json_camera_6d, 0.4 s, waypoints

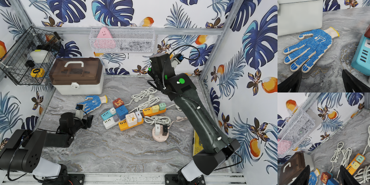R 97 -101 699, 4 -36 93, 73 65 22, 56. L -328 143 935, 20 -36 91, 97 20 -13, 77. Camera 878, 1 -63 -78
{"right": {"position": [0.097, -0.101, 0.699], "rotation": [0.683, -0.669, -0.293, 0.729, 0.648, 0.221], "gripper": 0.056}, "left": {"position": [-0.328, 0.143, 0.935], "rotation": [0.133, -0.913, -0.385, 0.971, 0.199, -0.135], "gripper": 0.077}}

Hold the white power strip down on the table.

{"right": {"position": [-0.019, -0.018, 0.746], "rotation": [0.787, -0.616, 0.033, 0.617, 0.786, -0.042], "gripper": 0.056}, "left": {"position": [-0.301, 0.168, 0.911], "rotation": [0.269, -0.871, -0.411, 0.852, 0.415, -0.321], "gripper": 0.077}}
